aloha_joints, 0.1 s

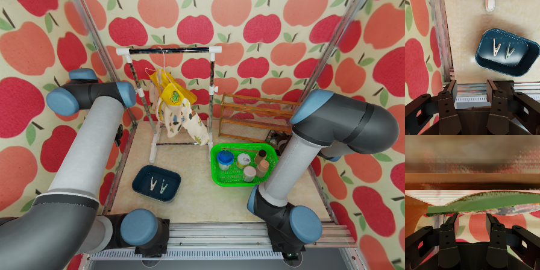R joints -216 -68 125 -33 70 -9, 569 -444 60, 90 -23 -37, 24 97 -1, 40. L joints -176 -105 104 -74 -89 4, 301 463 332, -26 0 -97, 0 -100 0, 44. Camera -137 63 893, 65 1 -76, -1 -100 -2
[-3.073, -1.840, 1.819, -1.287, -1.554, 0.069, 0.52, -3.767, -1.193, 2.186, -0.584, 1.221, -0.153, 0.47]

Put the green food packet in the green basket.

[-3.073, -1.840, 1.819, -1.287, -1.554, 0.069, 0.52, -3.778, -1.199, 2.198, -0.579, 1.210, -0.157, 0.47]
